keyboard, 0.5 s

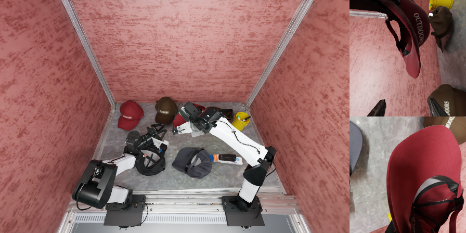R 107 618 439, 0 84 54, -29 -52 80, 12. L -50 657 452, 78 -3 63, 7 100 -4, 48. Camera 890, 1 77 63, 100 -1 0

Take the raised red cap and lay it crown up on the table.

R> a2 r6 q1 j1 x12 L> d4 w2
